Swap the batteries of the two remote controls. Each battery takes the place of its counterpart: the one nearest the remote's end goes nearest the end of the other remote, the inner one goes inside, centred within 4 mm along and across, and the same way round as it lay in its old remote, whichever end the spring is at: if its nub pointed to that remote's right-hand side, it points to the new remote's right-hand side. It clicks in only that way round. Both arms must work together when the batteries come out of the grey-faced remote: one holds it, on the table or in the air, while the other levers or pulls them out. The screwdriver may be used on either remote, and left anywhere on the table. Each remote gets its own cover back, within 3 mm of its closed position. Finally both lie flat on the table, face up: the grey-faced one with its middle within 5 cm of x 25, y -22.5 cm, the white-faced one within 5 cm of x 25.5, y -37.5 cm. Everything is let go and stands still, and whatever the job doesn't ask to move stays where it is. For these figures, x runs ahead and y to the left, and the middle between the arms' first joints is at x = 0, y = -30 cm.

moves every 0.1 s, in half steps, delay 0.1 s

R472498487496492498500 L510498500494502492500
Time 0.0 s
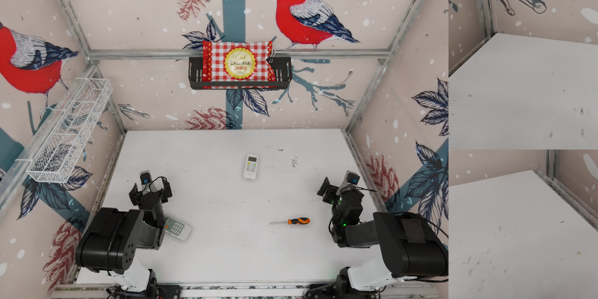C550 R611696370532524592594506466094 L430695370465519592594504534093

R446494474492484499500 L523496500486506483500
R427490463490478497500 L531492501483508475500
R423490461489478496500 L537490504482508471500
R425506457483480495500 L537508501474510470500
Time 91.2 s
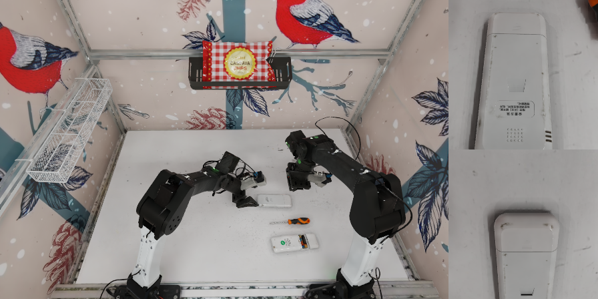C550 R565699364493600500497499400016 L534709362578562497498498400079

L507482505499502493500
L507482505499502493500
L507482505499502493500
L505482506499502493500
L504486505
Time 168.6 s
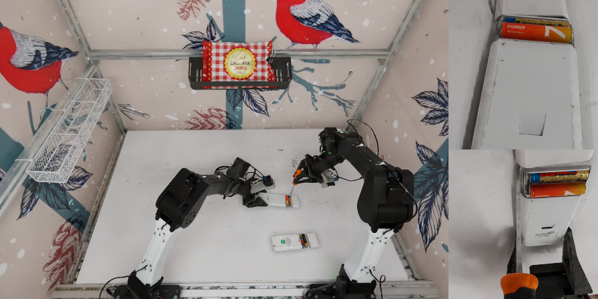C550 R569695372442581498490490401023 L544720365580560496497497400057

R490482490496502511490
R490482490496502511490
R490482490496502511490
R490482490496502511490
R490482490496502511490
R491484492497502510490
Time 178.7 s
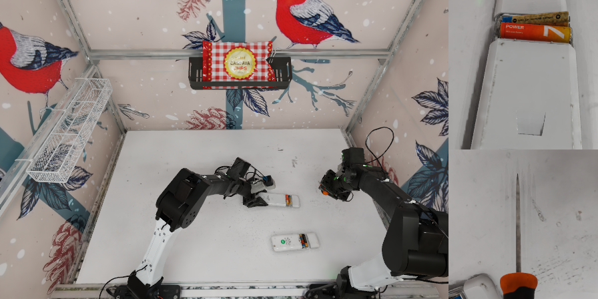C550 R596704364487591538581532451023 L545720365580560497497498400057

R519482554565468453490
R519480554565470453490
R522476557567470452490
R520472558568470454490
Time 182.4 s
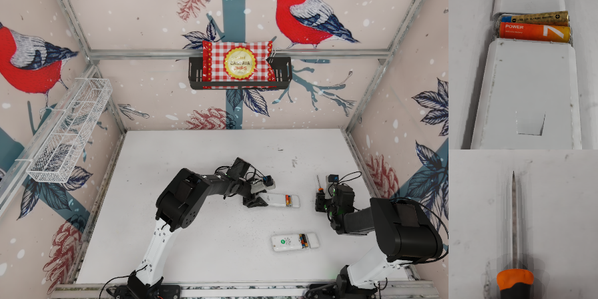C550 R603720370508563577600499491042 L545720365580560496497497400057

R496498501
R496498501
R495456494
R495414484500500503500
R486400486496512508500
R478404497497524512500
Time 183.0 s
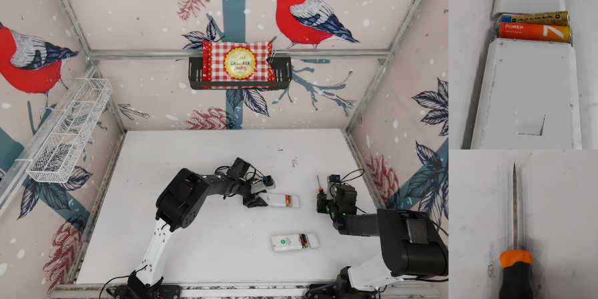C550 R601713365507565575600500491042 L545720365580560496497497400057

R473444508489536519500
R481472505487546523500
R486480508489554524500
R487476513493558523500
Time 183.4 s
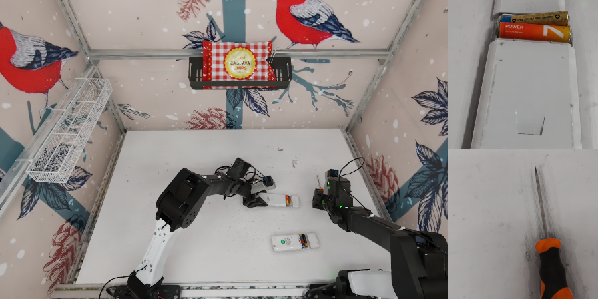C550 R595710363511575566597506478042 L545720365580560496497497400057

R485472520496560524505
R483468521497560522505
R483470521496560524500
R481472521496560524500
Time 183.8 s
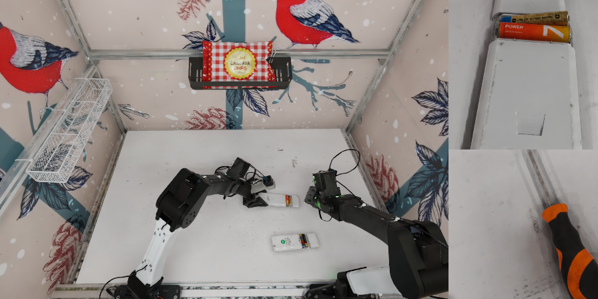C550 R590710362517582555590510457047 L545720365580560496497497400057

R481476518496560524500
R477478516496560524500
R477480516495560522500
R474480515495558522500
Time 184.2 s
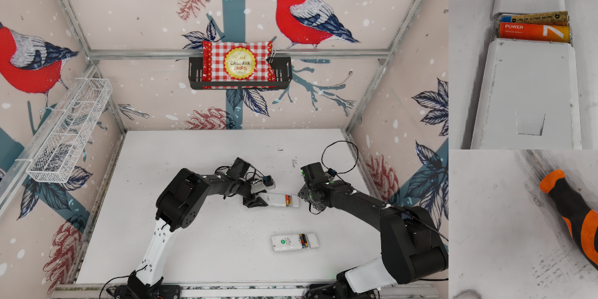C550 R585710362521589541573514433047 L545720365580560496497497400057

R474480515495558522505
R472482512493556523505
R466484512491556525500
R462486510493554526500
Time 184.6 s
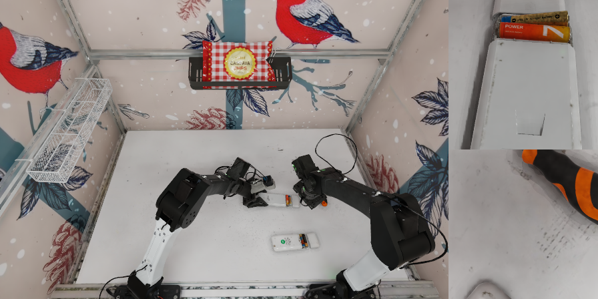C550 R582709362522593529555513418051 L545720365580560496497497400057

R459488509490554526500
R459490507490554526500
R458490508488554527500
R458492505488552527500
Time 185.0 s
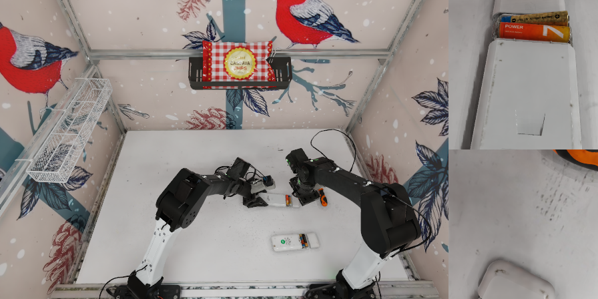C550 R576709362517597516529510405051 L545720365580560496497497400057

R468490508493538521500
R469492509495536519505
R469492509494534518505
R467490513494534518500
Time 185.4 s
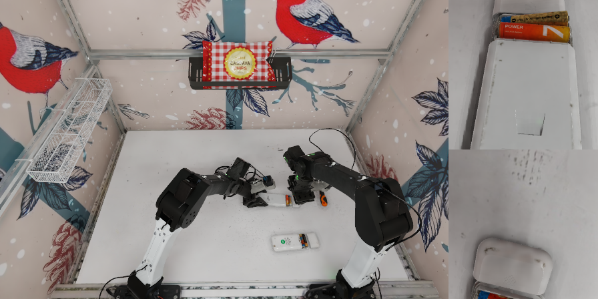C550 R572710360511599507511506401055 L545720365580560496497497400057

R474490515498526514500
R476490514498524514500
R476490514497524512500
R472492517496526514500
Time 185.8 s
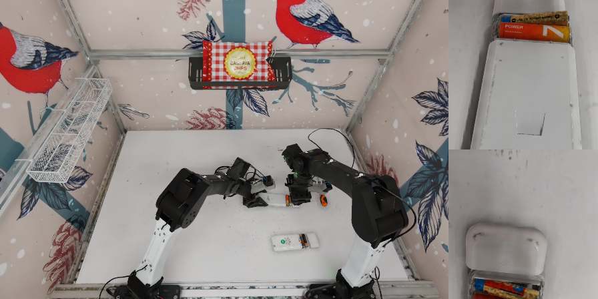C550 R570710360506600502500502400055 L545720365580560496497497400057

R475492517496526514500
R481492515499520511500
R487490516502514509500
R491490517502510506500
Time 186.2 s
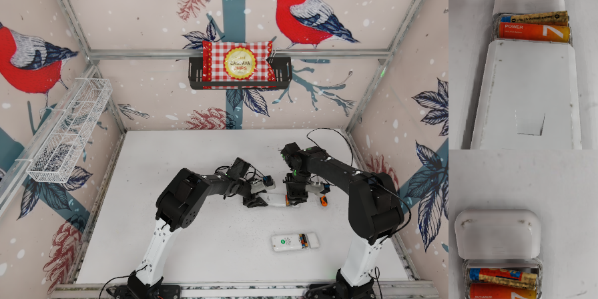C550 R567710360501600498491498400055 L545720365580560496497497400057

R494490518504506505500
R495490519505506503500
R495490519505506503500
R496490521505506503500
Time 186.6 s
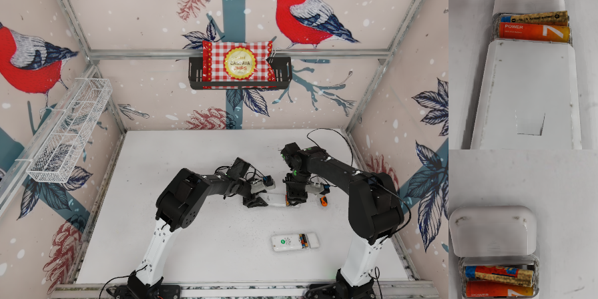C550 R567710359501600497490498401055 L545720365580560496497497400057

R496490521505504503500
R496490521505504503500
R496490521505504503500
R496490521505504503500
R496490521505504503500
R496490521505504503500
R496492518504504502500
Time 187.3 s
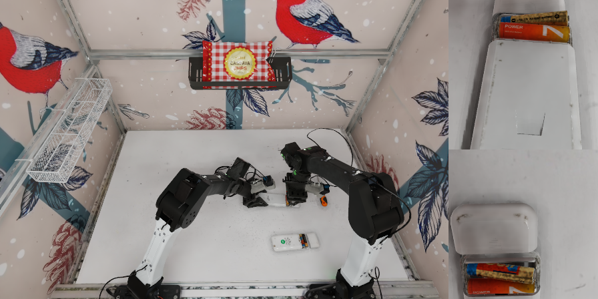C550 R566709360500600498490498401055 L545720365580560496497497400057

R496496511
R498500504
hold
hold
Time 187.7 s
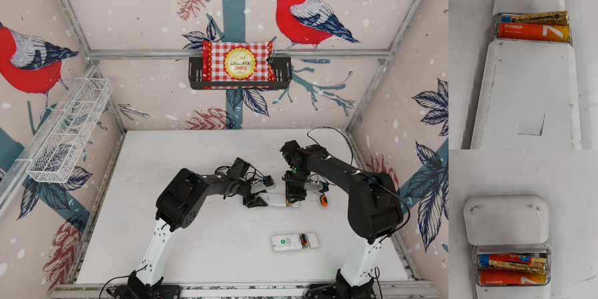C550 R566708362499600499489499401055 L545720365580560496497497400057

R504518505500498500500
R508530507500496500500
R508538507500494500500
R508536504502492499500
R508534504502494499500
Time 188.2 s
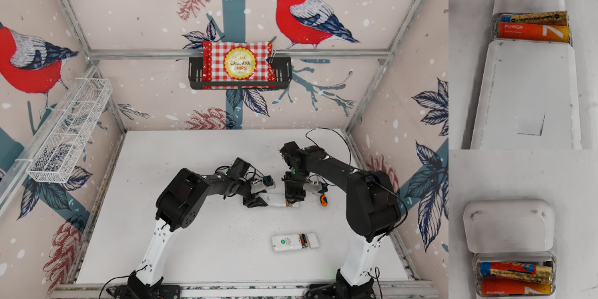C550 R566712362500600499490499401055 L545720365580560496497497400057

R505530503503494500500
R505530503
R507526502
R507526502
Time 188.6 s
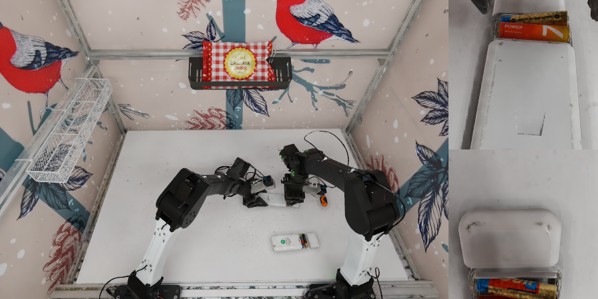C550 R566715362499600499491499400055 L545720365580560496497497400057

R507526502
R507526499
R507522499
R507516499
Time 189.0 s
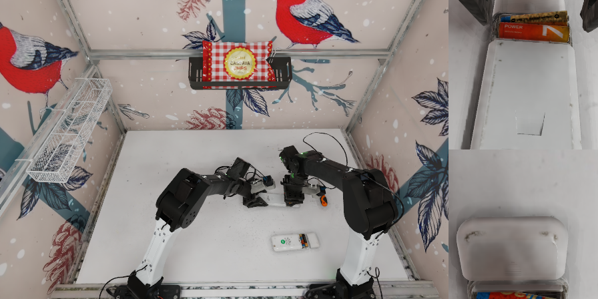C550 R566717363499600500491500400055 L545720365580560496497497400057

R507512499
R506510498
R506512498
R506510498
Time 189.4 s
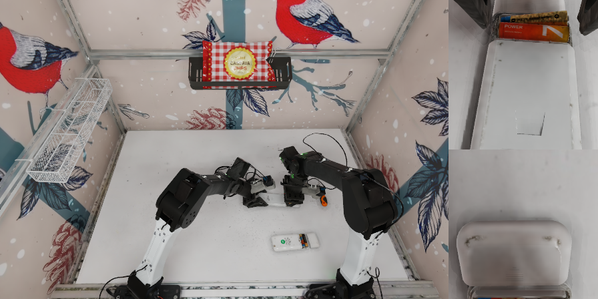C550 R566718363499600500491500400055 L545720365580560496497497400057

R504508499
R505508496
R505506496
R505506496
R504506499
R504506499
R504506499
R504506499
R504506499
R503506498
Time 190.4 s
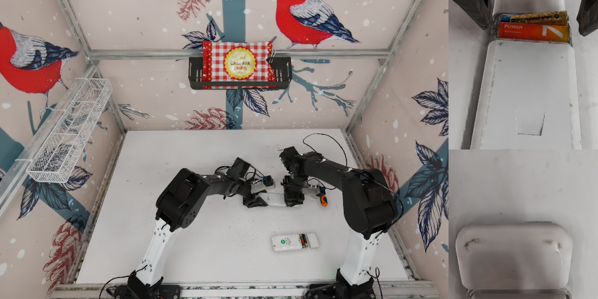C550 R566718363499600500492500400056 L545720365580560496497497400057

R503504498
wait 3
R504500499
R506498501
R504498499
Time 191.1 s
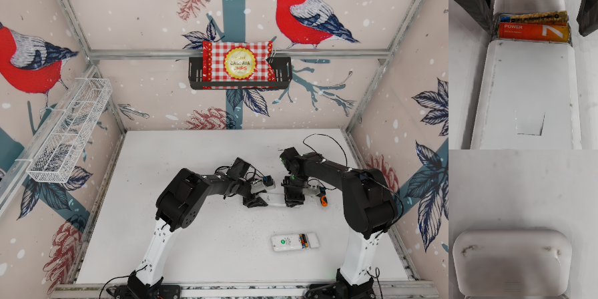C550 R567719362499600500492500400056 L545720365580560496497497400056

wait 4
R500496500
R500496500
R500496500
R500496500
R500496500
R500496500
R500496500
R500496500
R500496500
R500496500
R500496500
R500496500
R500496500
R500496500
R501496502
R501496502
R501496502
R501496502
R500496503
R501496502
R501496502
R501496502
R501496502
R500496503
R500496503
hold
R497498502
R492498503
R494498502
R495498504
R498498504
R498498504
R498498504
R498498504
R498498504
R498498504
R498498504
R498498504
R498498504
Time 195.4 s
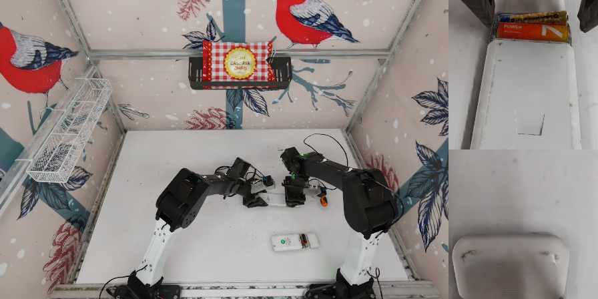C550 R567719362500600499492499400056 L545720365580560496497497400056

hold
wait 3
R496504501
R494508499500498500500
R496508501
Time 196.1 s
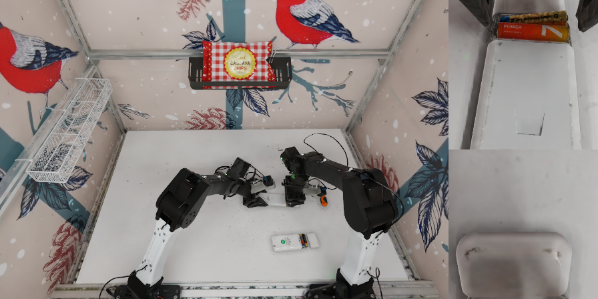C550 R567718363499600500492500400056 L545720365580560496497497400056

R496508501
R496508501
R496508501
R496508501
R496508501
R498508501
R500508500
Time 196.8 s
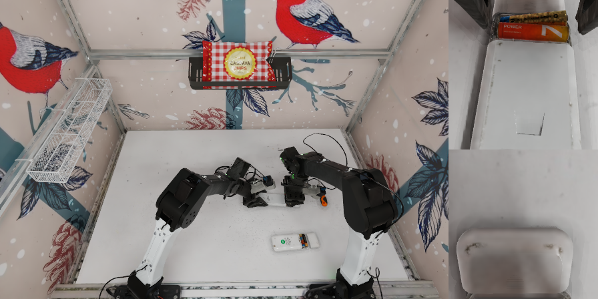C550 R567718363499600500492500400056 L545720365580560496497497400056

R502508499
R500508497
R500508497
R502508496
R502508496
R502508496
R502508496
R502508496
R502506496
R502506496
R502506496
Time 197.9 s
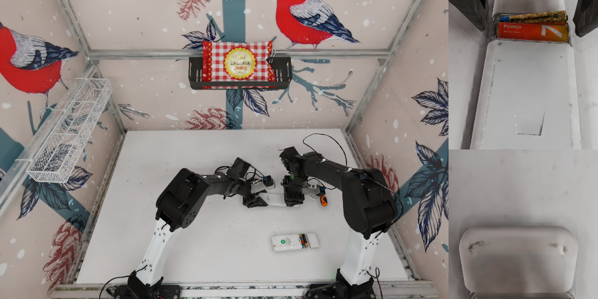C550 R567719363499600501492501400056 L545720365580560496497497400056

R502504496
R500504497
R500504497
R502504496
R502504496
R500504497
R502504496497500500491
R502504496497500500491
R502502496497500500494
R502502496
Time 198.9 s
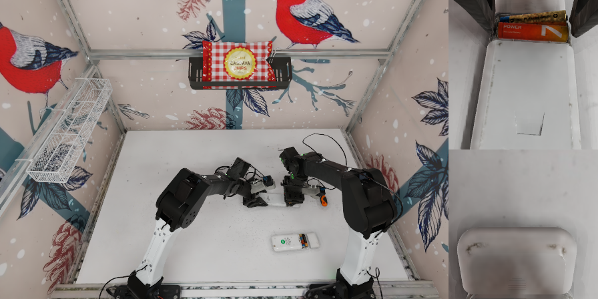C550 R567719363499600500492500400049 L545720365580560496497498400056

R502502496
R502502496
R503502498
R503502498
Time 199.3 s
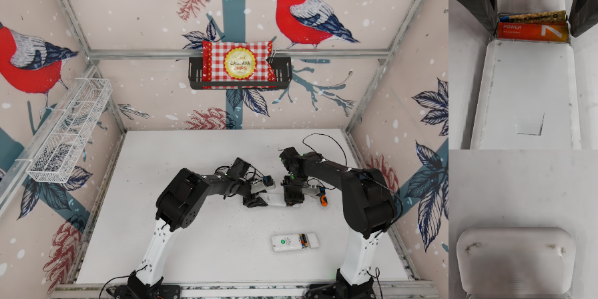C550 R567719363499600500492500400047 L545720365580560496497498400056

R503502498
R502502496
R502502496
R503502498
R502502496
R502502496
R503502498
R503502498
R502502496
R502502496
R502502496
R502502496
R502502496
R503502498
R502502496
R500502497
R500502497
R502502496
R502502496
R503502498
R503502498
R500502497500500500495
R500502497500500500495
R500502497500500500491
R500502497500500500491
R500502497500500500495
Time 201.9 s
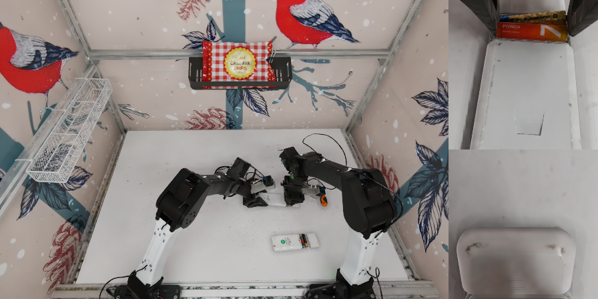C550 R567719363499600500492500400044 L545720365580560496497498400056

R502504496500500500495
R502502496500500500495
R502502496500500500506
R502504496
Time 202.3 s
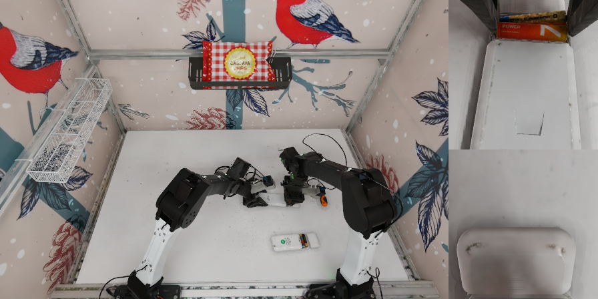C550 R567719363499600500492500400044 L545720365580560496497498400056

R502504496
R500504497
R502502496
R502502496
R502504496
R502504496
R500504497
R500502497
R502502496
R502504496
R502504496
R502502496
R502504496
R502504496
R502502496
R502504496
R502502496
R502504496
R502504496
R502502496
R502502496
R500502497
R502492499
R502480499
R500468500
R500456500
R500460503
R500466503
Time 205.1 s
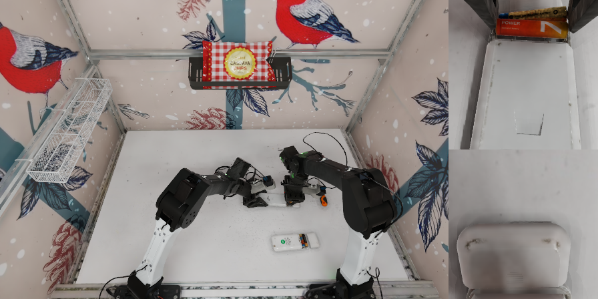C550 R567716363500600499492499400044 L545720364580560495497497400056

R500474500
R500476500
R500476503
R499476506
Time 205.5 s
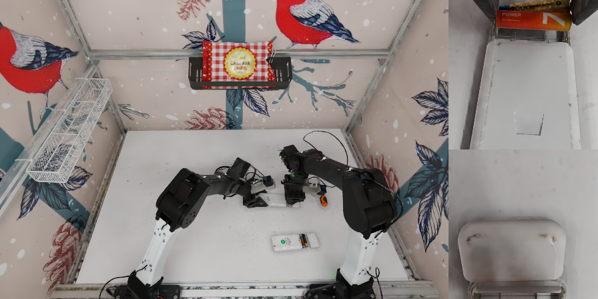C550 R567716362500600498492498400044 L545720364580560495497497400056

R498478507507500502500
R498480507507500502500
R498486507
R499490506
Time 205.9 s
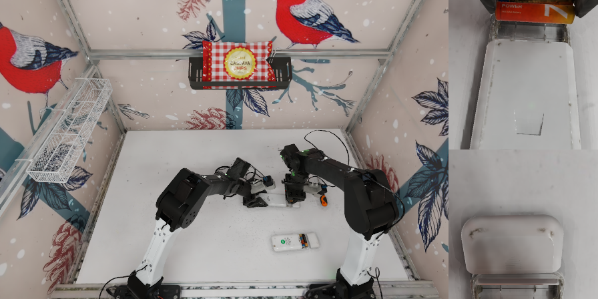C550 R567715362500600499492499400044 L545720364580560495497497400056

R499490506
R499490506
R498490504
R499490506
R498490504
R499490506
R498490504
R498490504
R499490506
R499490506
R498490504
R498490504
R499490506
R498490504
R499490506
R501472517
R504454530
R508456558
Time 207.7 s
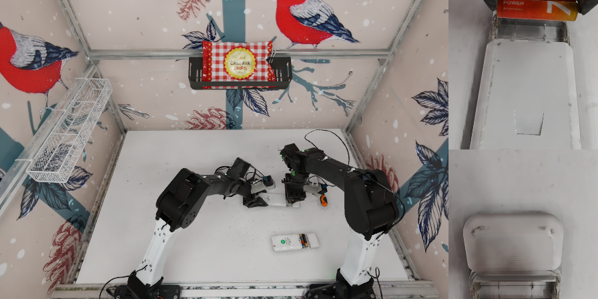C550 R566712364499600500493500400044 L545720365580560496497497400056

R513476574
R518506552493500498500
R519528544488500497500
R515530539488498497500
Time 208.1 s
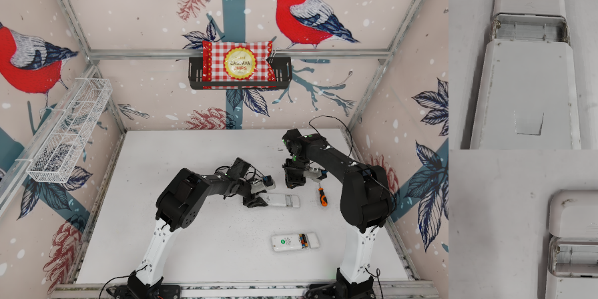C550 R567707375498600504492504400044 L545720365580560496497497400056

R512522541493498498500
R510532525
R508542507
R507546502
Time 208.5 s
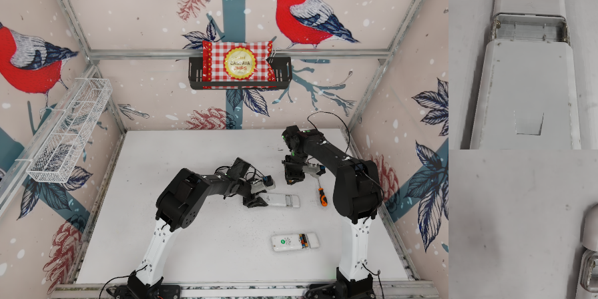C550 R568709381499600502492502400044 L545720365580560496497497400056

R505550503
R506552501
R506548501
R506546501
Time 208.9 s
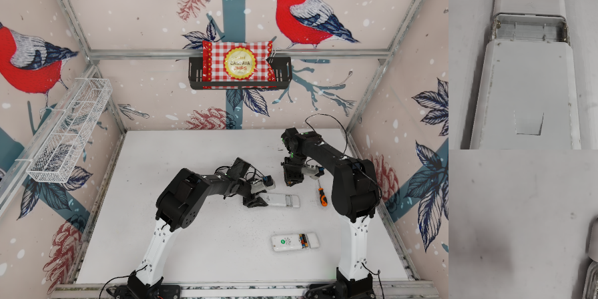C550 R568713381499600501492501400044 L545720365580560496497497400056

R507540502
R506540501
R506542501
R507540499
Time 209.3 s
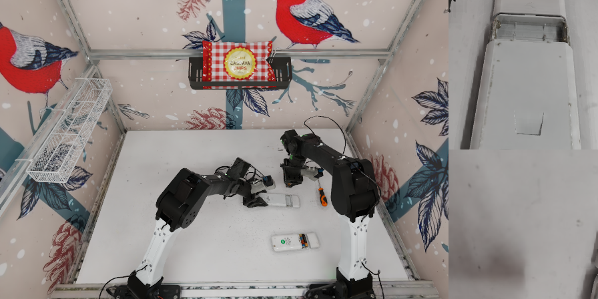C550 R568715381499600501492501400044 L545720365580560496497497400056

R507536499
R507530499
R507528499
R508526497
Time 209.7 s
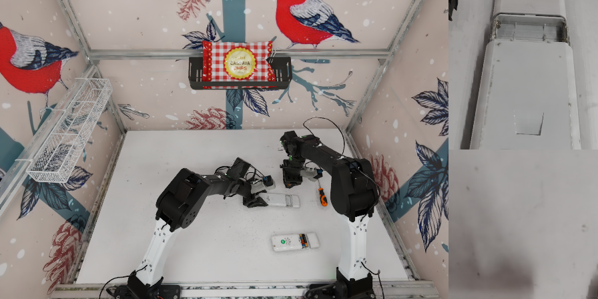C550 R568717381499600501492501400044 L545720365580560496497497400056

R508526497
R508528497
R508526497
R508526497
R508526497
R508526497
R508526497
R508524497
R503516498
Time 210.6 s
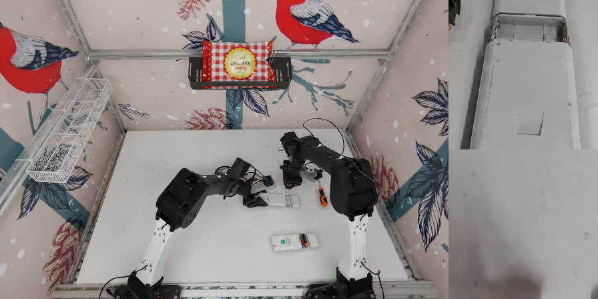C550 R569719381499600500492500400044 L545720365580560496497497400056

R500506500
hold
hold
R500502500500500500514 L500500500500500500525
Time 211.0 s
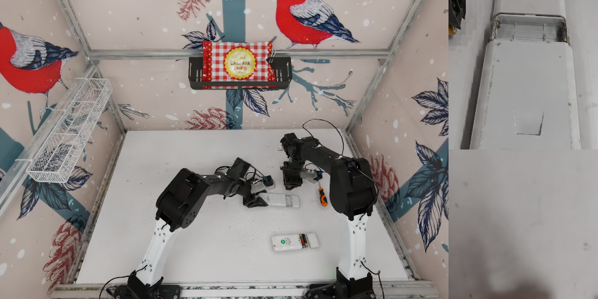C550 R569720381500600499492499400044 L545720365580560496497497400056

R500502500500500500509 L499500498500500500525
L499500498500500500517
hold
R502474499
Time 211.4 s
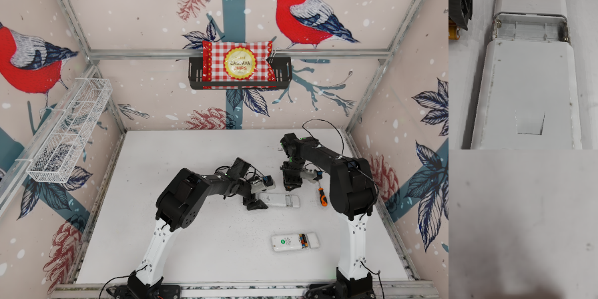C550 R569720381500600500492500400053 L545720365580560496497498400079

R502448499
R501426479 L476466499
R502410460501498502500 L452432500
R504422431503496500500 L445416485
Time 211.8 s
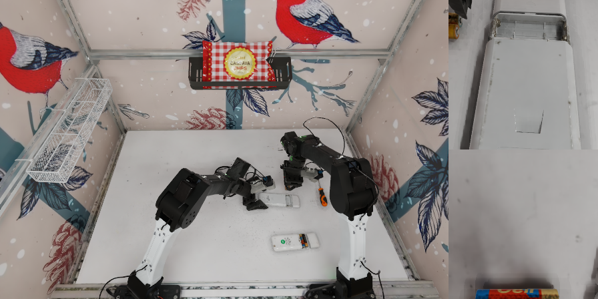C550 R569717380500600498492498400053 L543720364579561496497497400079

R502438412504494502500 L453406473502498496500
R502458406503494500500 L468416456
R493474414504492502500 L489450435498500497500
R489478422508492504500 L505474422498498497500
